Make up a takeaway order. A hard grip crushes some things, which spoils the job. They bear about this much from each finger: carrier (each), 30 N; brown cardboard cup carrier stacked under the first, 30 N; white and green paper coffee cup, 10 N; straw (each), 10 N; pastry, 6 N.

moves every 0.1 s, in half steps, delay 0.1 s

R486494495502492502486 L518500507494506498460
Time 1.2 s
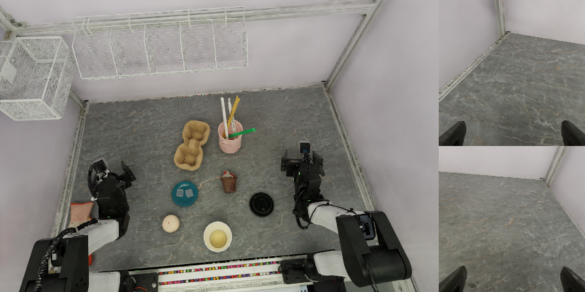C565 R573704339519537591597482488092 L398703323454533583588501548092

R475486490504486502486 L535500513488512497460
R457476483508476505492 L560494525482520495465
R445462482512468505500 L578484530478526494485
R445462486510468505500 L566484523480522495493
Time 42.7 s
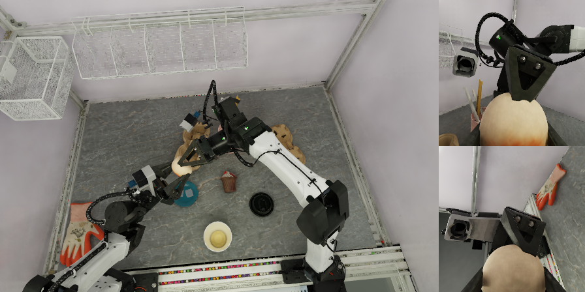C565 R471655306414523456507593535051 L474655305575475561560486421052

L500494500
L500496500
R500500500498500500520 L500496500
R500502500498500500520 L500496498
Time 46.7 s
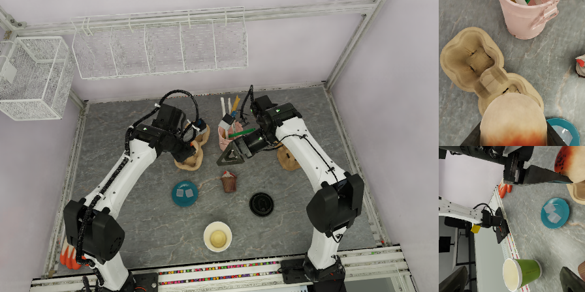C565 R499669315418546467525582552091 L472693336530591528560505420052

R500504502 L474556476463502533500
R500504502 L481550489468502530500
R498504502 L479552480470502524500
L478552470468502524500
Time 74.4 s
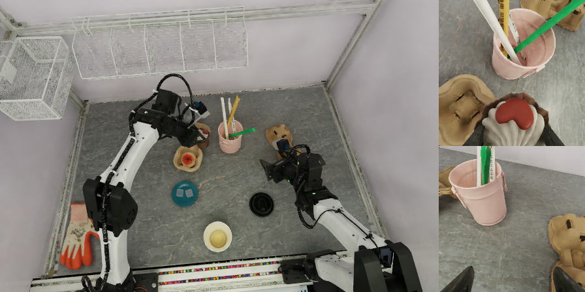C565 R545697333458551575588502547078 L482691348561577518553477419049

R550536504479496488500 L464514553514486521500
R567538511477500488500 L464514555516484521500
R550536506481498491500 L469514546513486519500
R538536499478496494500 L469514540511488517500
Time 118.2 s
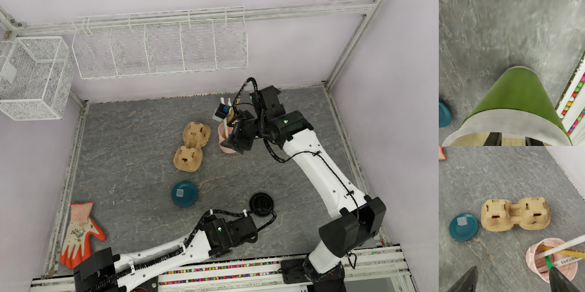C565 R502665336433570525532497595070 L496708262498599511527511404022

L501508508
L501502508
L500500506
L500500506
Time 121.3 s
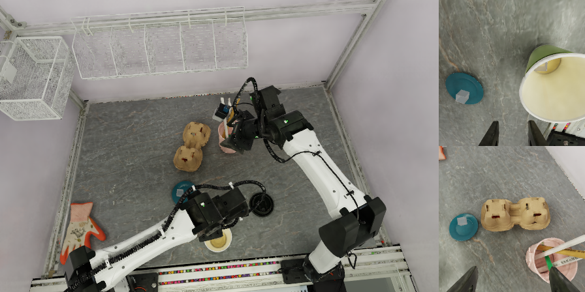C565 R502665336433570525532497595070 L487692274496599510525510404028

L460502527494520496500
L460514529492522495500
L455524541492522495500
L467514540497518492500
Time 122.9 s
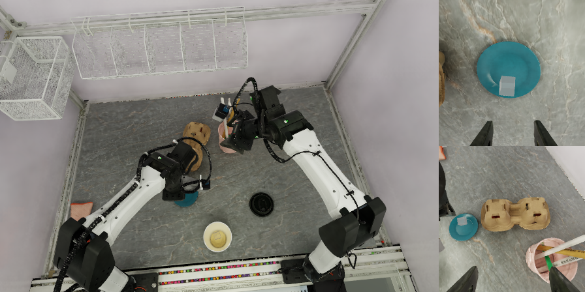C565 R502665336433570525532497595070 L460705300497600503503503400039

L499526508494506496500
L502524506494506496500
L504522506496506496500
L504520506496506494500
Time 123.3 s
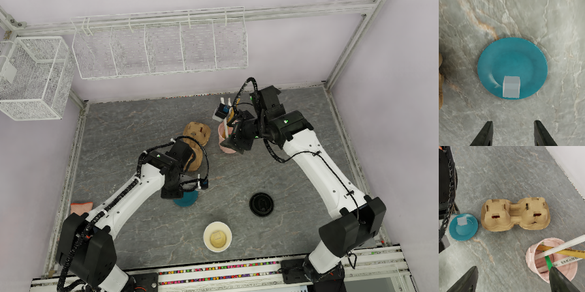C565 R502665336433570525532497595070 L459708301496600501501501400039

L504518506496506494500
L504516502496504494500
L506514496496502496500
L508510495496502496500
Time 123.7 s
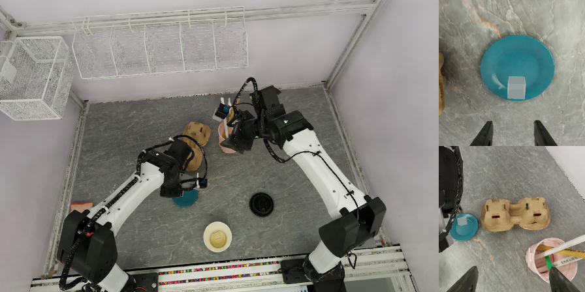C565 R502665336433570525532497595070 L458710303497600502499502400039

L508508495496502496500
L508508495496502496500
L510508495496502496500
L508508495496500496500
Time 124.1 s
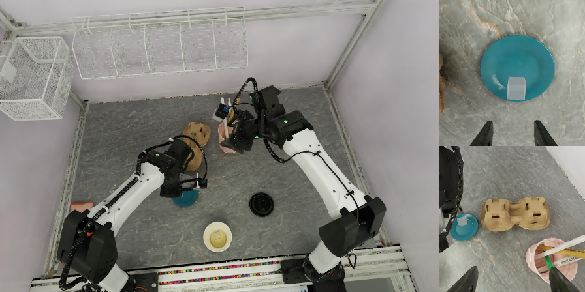C565 R502665336433570525532497595070 L458710303497600502499502400039

L506506494
L504504496
hold
hold
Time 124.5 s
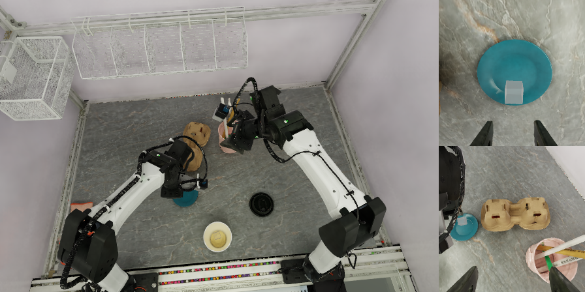C565 R502665336433570525532497595070 L459711302499600500499500400039

hold
hold
L500518500500502500500
L500538500500504500500
L500550500
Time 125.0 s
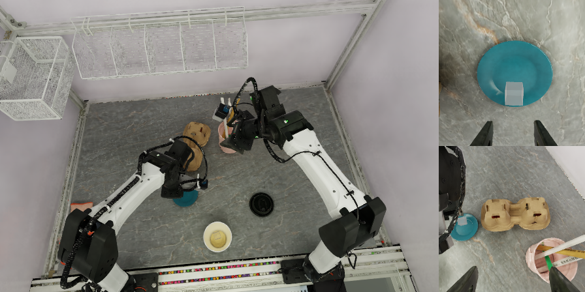C565 R502665336433570525532497595070 L459712302499600500499500400039

L502552504500506498500
L503536510
L505522512504504496500
L503510512
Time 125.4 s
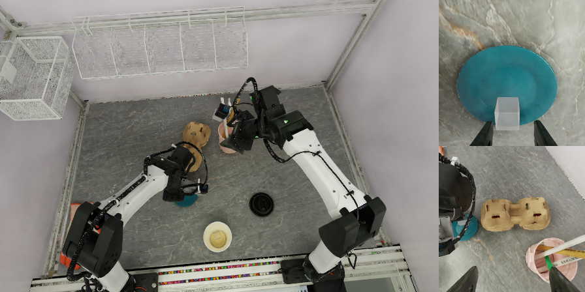C565 R502665336433570525532497595070 L458720301499600498497498400039

L501506508
L500504506
L498504504
L498502502
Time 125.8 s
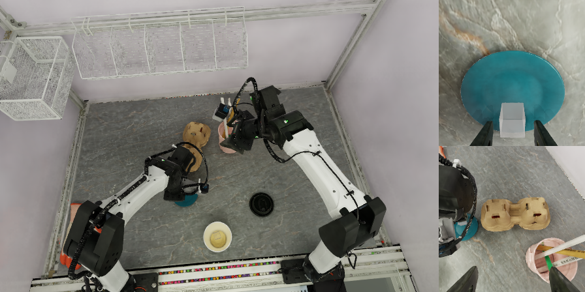C565 R502665336433570525532497595070 L459721302500600499496499400039

hold
L498500502500500500495
L498500502500500500495
L498500502500500500492
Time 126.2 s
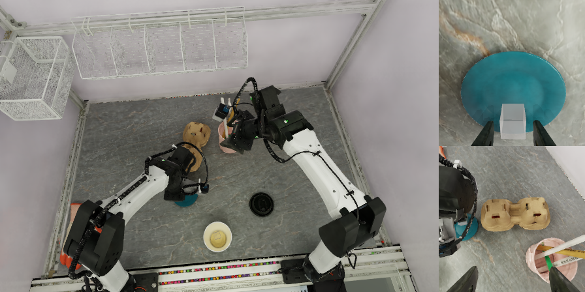C565 R502665336433570525532497595070 L459721302500600500496500400036

L498500502500500500492
L498500502500500500492
L498500502500500500492
L498500500500500500492
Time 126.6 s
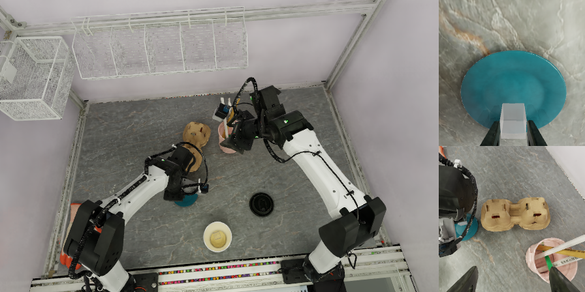C565 R502665336433570525532497595070 L459722302500600499496499400025

L500500500500500500492
L500500500500500500492
L500500500500500500495
L500500500500500500495
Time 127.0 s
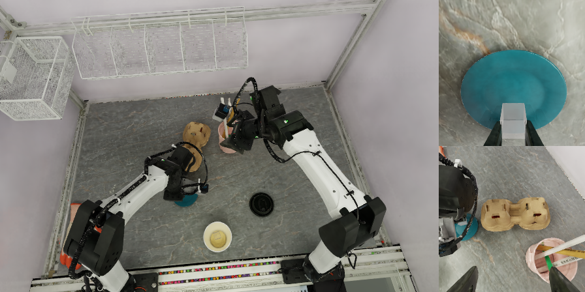C565 R502665336433570525532497595070 L459722302500600499496499400022

L500478500500500500506
L500456500
L513434489
L526418478
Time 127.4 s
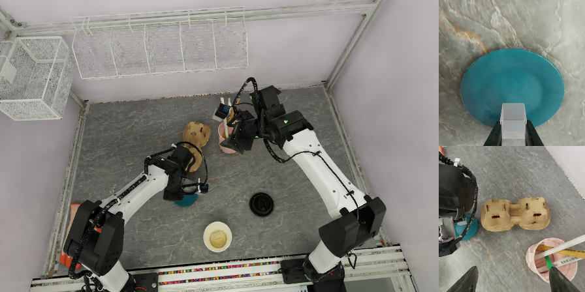C565 R502665336433570525532497595070 L459720302499600499496499400022

L550406446506498498500
L570396419506498498500
L581390406508494499500
L575392407508490501500
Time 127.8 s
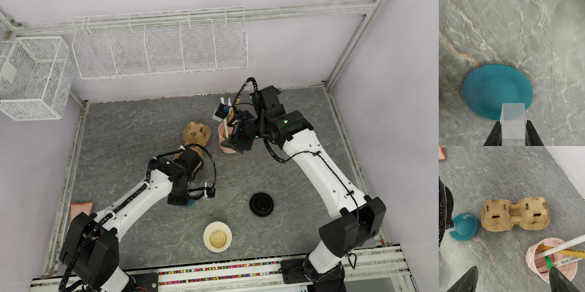C565 R502665336433570525532497595070 L467710294500600499492499400022

L558404422508484501500
L545414433510482503500
L530428444510482505500
L526436454510482505500
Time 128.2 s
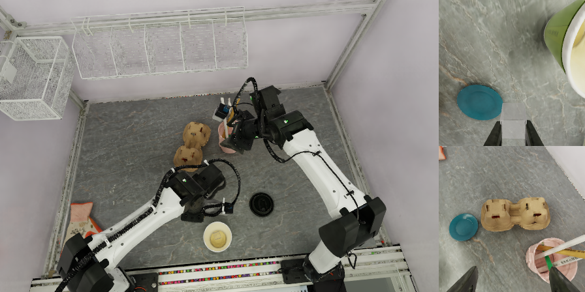C565 R502665336433570525532497595070 L480699281500600501492501400022

L523444460512484503500
L525450460512486501500
L527458460514488501500
L527462464514488501500
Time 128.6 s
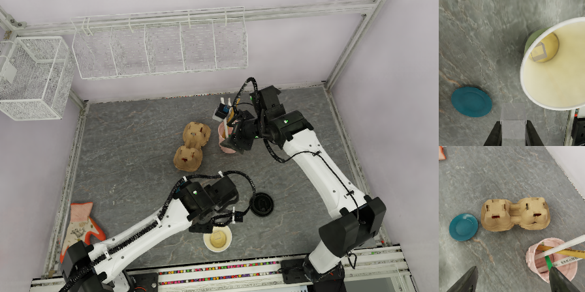C565 R502665336433570525532497595070 L486694273498600502496501400022

L526468470514488499500
L524474476512488499500
L519482481512488499500
L519484483512490499500
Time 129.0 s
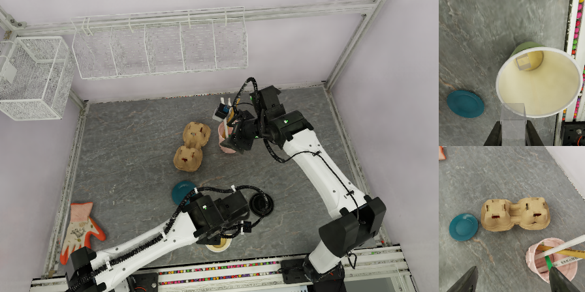C565 R502665336433570525532497595070 L491692267498600504498504400022

L519490487512490501500
L519494487510492501500
L519498491510492501500
L517502493510492501500
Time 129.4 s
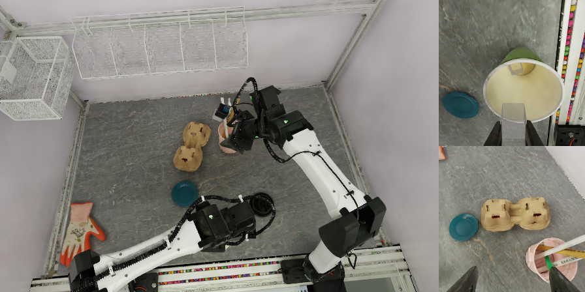C565 R502665336433570525532497595070 L493693263497600505499505400022

L514508499510492499500
L512514503510494499500
L506520506510494499500
L504524506508496501500
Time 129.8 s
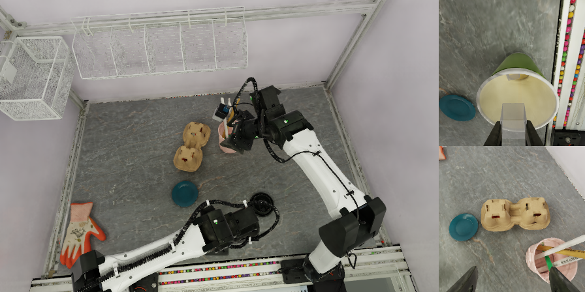C565 R502665336433570525532497595070 L495695262497600506501506400022

L504524506508496501500
L506524506508498499500
L506524506508498499500
L506524506508498499500
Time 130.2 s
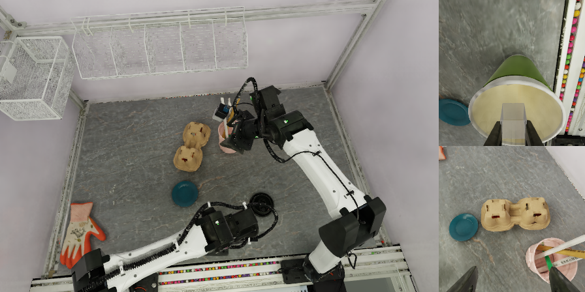C565 R502665336433570525532497595070 L494700262497600506502506400022

L507524509508498499500
L507524509508498499500
L505526508508498499500
L505522508508498499500
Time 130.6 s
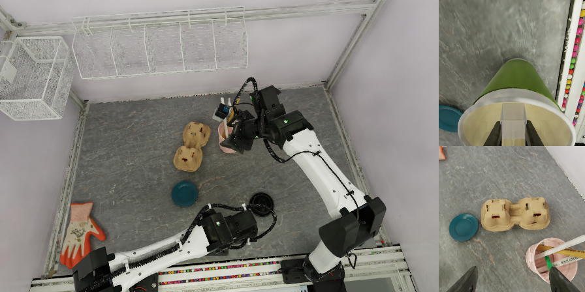C565 R502665336433570525532497595070 L495704262497600506502506400022

L505520508508498499500
L505512508508498499500
L504510506508498501500
L504512506508498501500
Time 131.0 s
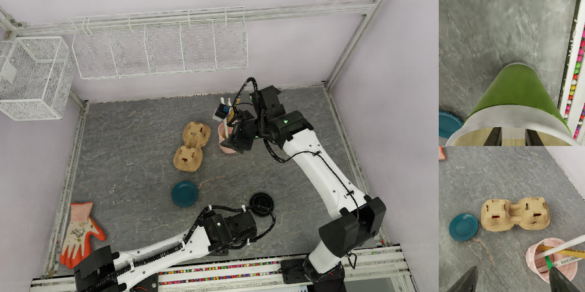C565 R502665336433570525532497595070 L495707262497600506502506400022

L502514506508498501500
L502516506508498501500
L502508506508498501500
L504502506508498501500
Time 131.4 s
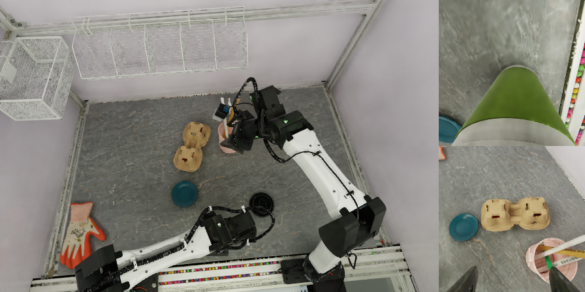C565 R502665336433570525532497595070 L495710262497600506502506400022

L502500506508498501500
L502498506508498501500
L500498506508498501500
L500498506508498503500
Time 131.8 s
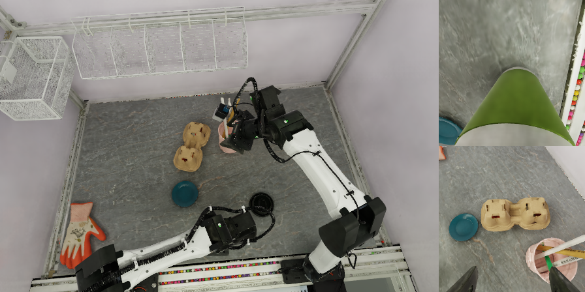C565 R502665336433570525532497595070 L495710262498600507502507400022

L500498504506498502500
hold
hold
hold
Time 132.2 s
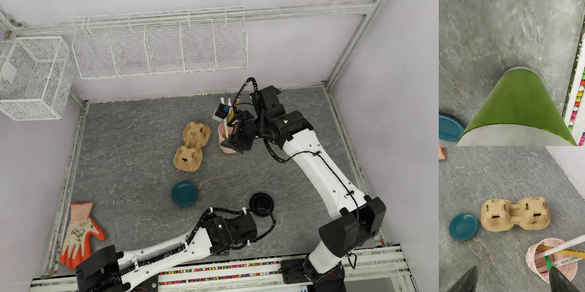C565 R502665336433570525532497595070 L495710263497600509502510400022

hold
hold
hold
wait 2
L502498500500500498514
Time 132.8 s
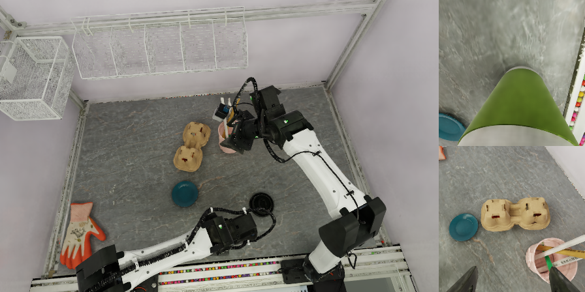C565 R502665336433570525532497595070 L495710263497599510503510401022

L502498500500500498506
hold
hold
hold
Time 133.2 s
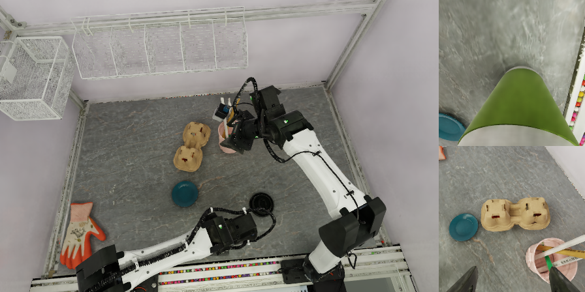C565 R502665336433570525532497595070 L495710263496599510503510401028

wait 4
L500478500
L500460500
L500440498
L496426498
L490422495
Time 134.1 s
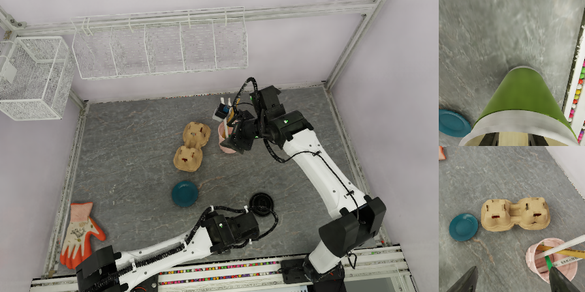C565 R502665336433570525532497595070 L497704264498599510503510401028

L484420493
L500424502496496498500
L517430511492492493500
L540452525491490491500
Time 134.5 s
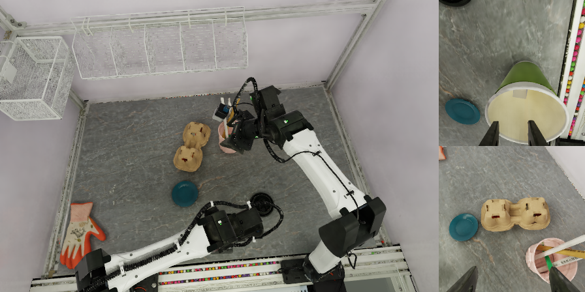C565 R502665336433570525532497595070 L499694265500599511503511401028

L556486532488488495500
L559514537486488499500
L537522521488492503500
L534528523490492497500
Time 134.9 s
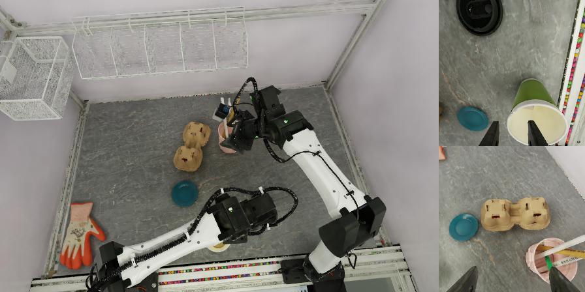C565 R502665336433570525532497595070 L509689270505599510508509401028

L538534527490492493500
L553544542491490489500
L547540538493492491500
L549546538495492490540
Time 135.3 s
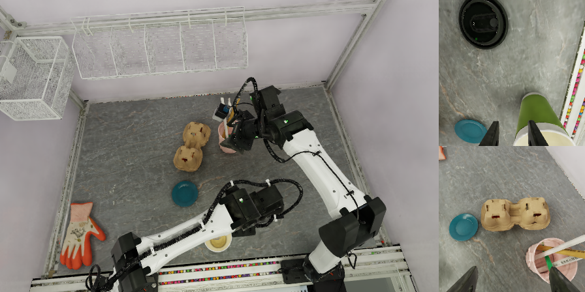C565 R502665336433570525532497595070 L515694275507600506512506401028

L553544538497492488540
L565550547497492484540
L551542540497492488520
L551544542497492488510
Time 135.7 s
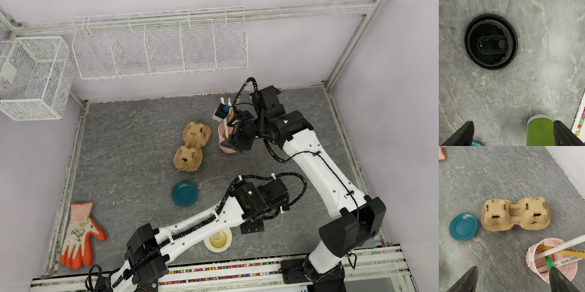C565 R502665336433570525532497595070 L523701280510599506515504401081

L549538540497492488500
L555534540497492486500
L547536536497494490500
L530528524497494492500
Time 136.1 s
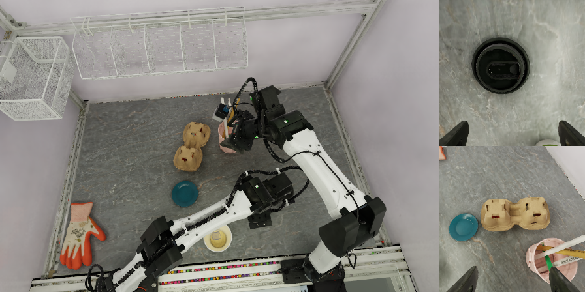C565 R502665336433570525532497595070 L530707285514599506518503402086

L525524520497496492500
L519522515497496492500
L521524518497496492500
L519528517496496494500
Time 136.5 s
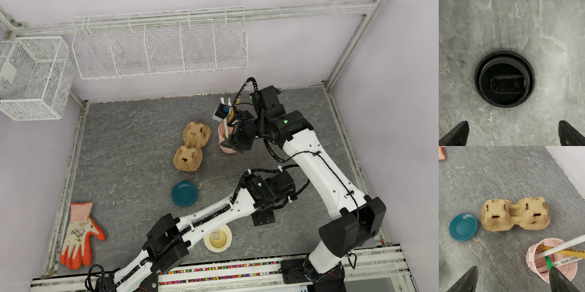C565 R502665336433570525532497595070 L533710288516598506520503402086

L519526517496496494500
L519522515496496494500
L519520515497496492500
L519518515497496492500
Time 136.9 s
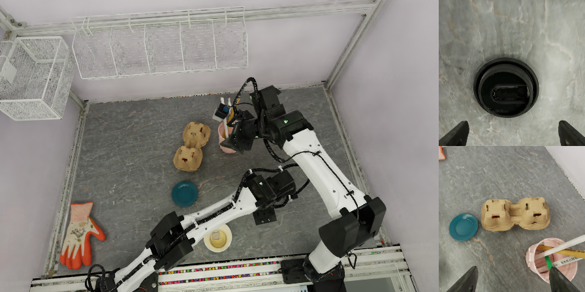C565 R502665336433570525532497595070 L535713289517598505521502402086

L513516513496498494500
L511514513496498496500
L507510511
L507508509
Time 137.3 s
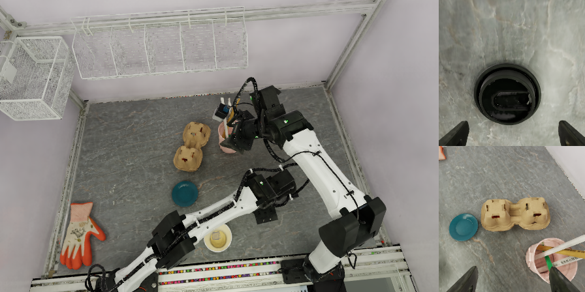C565 R502665336433570525532497595070 L536714290519598505521501402086

L504508506
L504508506
L502508506
L502506504
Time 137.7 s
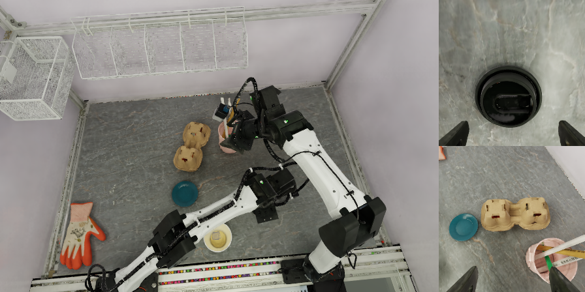C565 R502665336433570525532497595070 L536715290519598504522500402086

L504504502
L504500500
L504498498
hold
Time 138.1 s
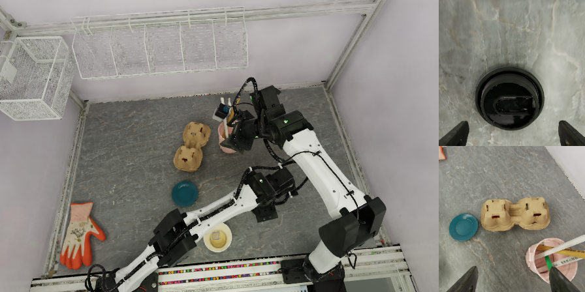C565 R502665336433570525532497595070 L536715291520598504522499402086

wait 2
L498504504502498500500
L495508508502496500500
L495514508
L494520506
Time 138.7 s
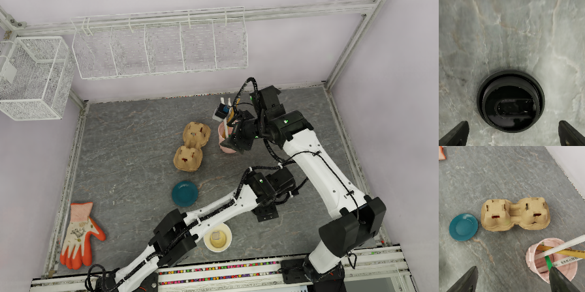C565 R502665336433570525532497595070 L537715291521598504523500403086

L492530503
L494540506
L492542503
L494538506
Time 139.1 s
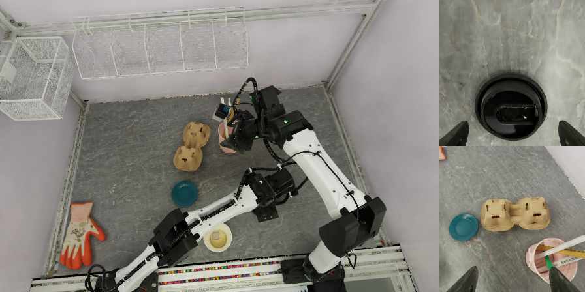C565 R502665336433570525532497595070 L538718291522598505523500403086

L492530503
L492526503
L490522503
L490520503
